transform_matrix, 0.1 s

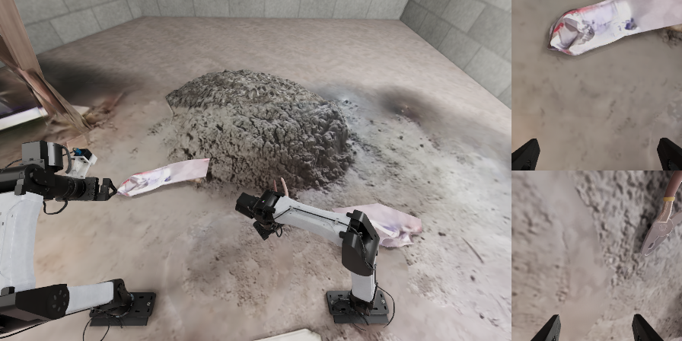R 237 -112 111, 23 -18 -96, 53 -80 28, 61. L 275 450 297, 46 1 -89, 2 -100 0, 95. Camera -94 -36 872, 62 -2 -79, -1 -100 1
right matrix: 0.817 0.527 0.233 0.237 0.569 -0.802 -0.181 -0.112 0.092 0.281 -0.955 0.111; gripper: 0.061
left matrix: 0.886 0.020 0.462 0.275 0.016 -1.000 0.013 0.450 0.463 -0.004 -0.887 0.297; gripper: 0.095

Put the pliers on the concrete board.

right matrix: 0.915 0.309 0.260 0.310 0.372 -0.896 -0.241 -0.138 0.158 0.317 -0.935 0.121; gripper: 0.075
